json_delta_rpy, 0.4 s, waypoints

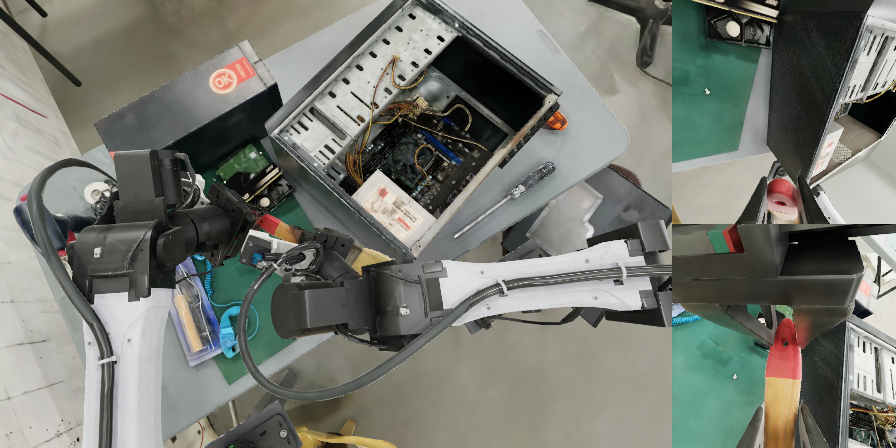R 271 18 234, 76 16 -63, 49 -78 39, 24. L 328 49 234, 6 -57 -82, 34 -76 55, 19. Camera 157 11 796, 17 -10 -98, -52 -86 0

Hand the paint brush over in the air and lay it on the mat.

{"right": {"position": {"x": 0.8, "y": -0.9, "z": 0.8}, "rotation": {"roll": 0.1, "pitch": -0.1, "yaw": -0.3}, "grip": 0.00}, "left": {"position": {"x": 4.8, "y": 0.6, "z": -0.5}, "rotation": {"roll": -0.6, "pitch": 1.2, "yaw": -0.6}, "grip": 0.00}}
